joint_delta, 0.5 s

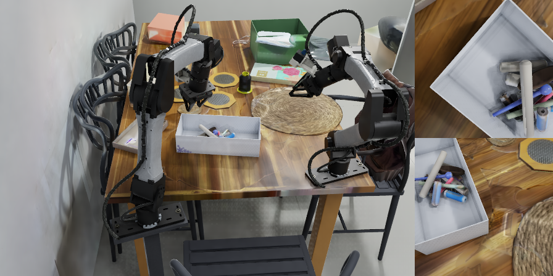R joints -14 45 49 -62 -44 -46, 201 -240 215, 54 58 -61, 72 -69 -2, 40. L joints -46 103 97 -76 -15 -62, 283 82 176, 27 8 -96, 30 -95 1, 41. Camera -790 398 873, 76 -26 -60, -33 -95 -1

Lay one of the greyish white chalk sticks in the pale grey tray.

R513482445530402436490 L461592585478490410489
